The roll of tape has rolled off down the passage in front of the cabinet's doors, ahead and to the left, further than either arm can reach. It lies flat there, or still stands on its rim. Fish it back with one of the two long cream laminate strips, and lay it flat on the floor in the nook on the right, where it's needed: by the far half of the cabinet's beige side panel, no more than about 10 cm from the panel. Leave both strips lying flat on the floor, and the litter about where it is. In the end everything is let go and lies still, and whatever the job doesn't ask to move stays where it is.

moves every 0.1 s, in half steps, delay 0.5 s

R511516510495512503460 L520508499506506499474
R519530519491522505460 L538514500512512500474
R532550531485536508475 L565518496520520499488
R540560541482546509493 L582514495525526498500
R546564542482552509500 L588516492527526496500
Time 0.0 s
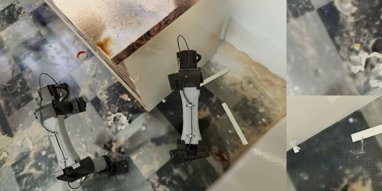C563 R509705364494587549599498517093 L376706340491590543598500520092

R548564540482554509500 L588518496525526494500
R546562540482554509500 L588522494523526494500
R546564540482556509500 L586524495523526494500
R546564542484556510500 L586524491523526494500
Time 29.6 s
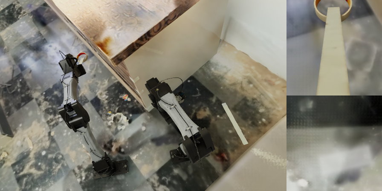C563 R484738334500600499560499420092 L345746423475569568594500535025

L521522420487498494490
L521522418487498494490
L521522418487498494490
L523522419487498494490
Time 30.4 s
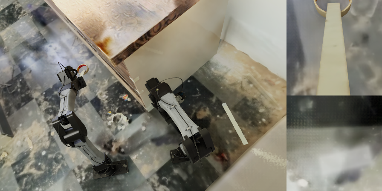C563 R484738334500600499560499420092 L351744396476576561593500537025

R487498470502446500500 L523524417485498494490
R487502468500444498500 L523524417485498494490
R487506466498442498500 L525526417483498493490
R487508466498442498500 L525526419483498493490
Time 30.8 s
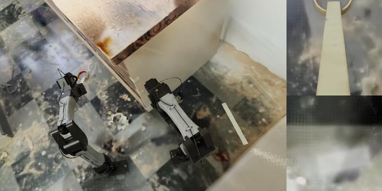C563 R483738333500600500564500423092 L355742383476578558592500538025

R485508467500442498500 L525524419483498493490
R481508469500442498500 L525524419483498493490
R478510472500442498500 L525524419485498494490
R476512474502442498500 L525524419485496492490
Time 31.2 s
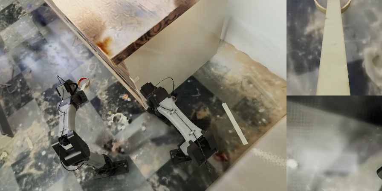C563 R480736329498600503582504443092 L359741370477581554592500540025

R472512475502442498500 L527524419483496491490
R467512477504442501500 L527524419483496491490
R465512480506444501500 L527526419483496491490
R465512480506444499500 L527526417481496491490
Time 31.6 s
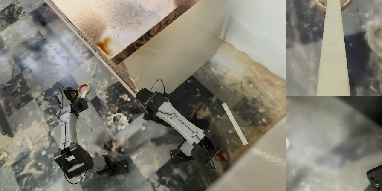C563 R476736325496600504595505469092 L362740357477583551591500542025

R467514481504444499500 L529526418481496491490
R466514483505444497500 L529526420481496489490
R464514484507442497500 L529526420481496489490
R462512484506442499500 L531524420480494489490
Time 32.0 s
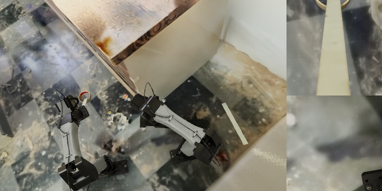C563 R471736321494600505600507498092 L366739344477585548590500544025

R462510486508442499500 L533524420480494489490
R462510486508442499500 L531524420480494489490
R460508486508442501500 L531524420480492489490
R461506488508446501500 L530520426480492489490
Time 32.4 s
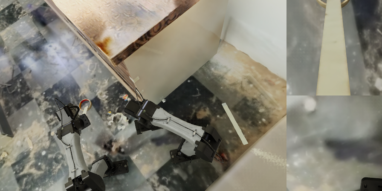C563 R465736317490599505596508527092 L370738330477587544588500547025

R471504491506458501500 L520520451483496489490
R477502494504468501500 L517520456483494489490
R478500497504476501500 L519518458483496489490
R478500499504478503500 L521518457483496489490
